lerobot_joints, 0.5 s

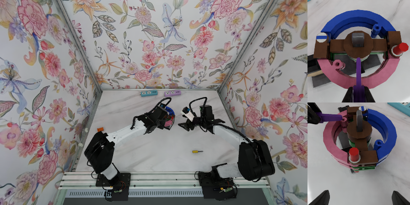R joints 12 81 46 -11 -37 -32, 331 -131 136, 42 70 -58, 86 -50 1, 77. L joints -46 93 69 -28 -13 -17, 325 22 151, 59 -28 -76, -42 -91 0, 12. Camera -128 70 892, 63 -1 -77, -1 -100 0
{"right_j1.pos": 11.8, "right_j2.pos": 81.1, "right_j3.pos": 46.5, "right_j4.pos": -11.2, "right_j5.pos": -37.3, "right_j6.pos": -32.4, "right_grip.pos": 82, "left_j1.pos": -46.2, "left_j2.pos": 93.2, "left_j3.pos": 69.3, "left_j4.pos": -27.9, "left_j5.pos": -13.1, "left_j6.pos": -16.6, "left_grip.pos": 13}

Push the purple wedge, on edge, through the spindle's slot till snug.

{"right_j1.pos": 11.8, "right_j2.pos": 81.1, "right_j3.pos": 46.5, "right_j4.pos": -11.2, "right_j5.pos": -37.3, "right_j6.pos": -32.4, "right_grip.pos": 83, "left_j1.pos": -45.0, "left_j2.pos": 97.2, "left_j3.pos": 69.9, "left_j4.pos": -24.8, "left_j5.pos": -12.2, "left_j6.pos": -15.4, "left_grip.pos": 0}
